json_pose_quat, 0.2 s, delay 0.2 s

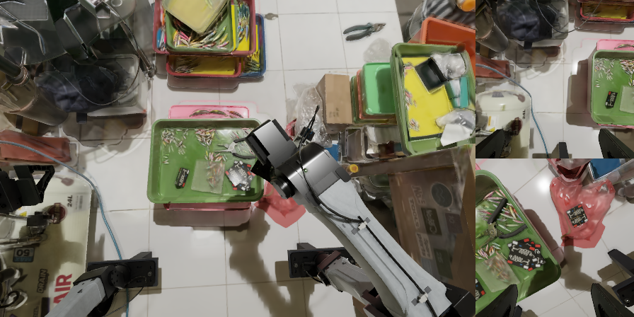R 273 -153 175, 12 -8 -99, -58 -82 0, 75. L 280 354 314, 50 1 -87, 1 -100 -1, 92. Camera 217 -33 726, 17 -4 -98, -5 -100 3
{"right": {"position": [0.273, -0.153, 0.175], "rotation": [0.021, 0.951, -0.301, 0.072], "gripper": 0.075}, "left": {"position": [0.280, 0.354, 0.314], "rotation": [0.005, -0.966, -0.005, -0.258], "gripper": 0.092}}

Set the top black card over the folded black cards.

{"right": {"position": [0.277, -0.094, 0.138], "rotation": [0.007, 0.910, -0.414, 0.027], "gripper": 0.068}}
